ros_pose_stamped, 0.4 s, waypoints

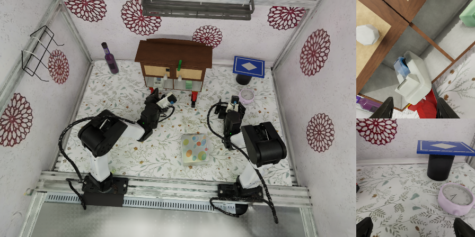R 419 -263 99, 98 -11 -19, -11 -99 1, 93. L 430 91 133, 99 -10 -11, -15 -61 -78, 51. Camera -122 -21 935, 46 1 -89, 5 -100 1
right_pose: {position: {x: 0.4185, y: -0.2632, z: 0.0989}, orientation: {x: 0.771, y: -0.041, z: 0.634, w: 0.037}}
right_gripper: {position: 0.0932}
left_pose: {position: {x: 0.4299, y: 0.0911, z: 0.1331}, orientation: {x: -0.653, y: 0.357, z: -0.616, w: 0.259}}
left_gripper: {position: 0.0509}

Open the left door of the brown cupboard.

right_pose: {position: {x: 0.4608, y: -0.3557, z: 0.0527}, orientation: {x: 0.737, y: -0.104, z: 0.661, w: 0.093}}
right_gripper: {position: 0.0934}
left_pose: {position: {x: 0.4169, y: 0.0760, z: 0.1742}, orientation: {x: -0.509, y: 0.545, z: -0.529, w: 0.406}}
left_gripper: {position: 0.0497}
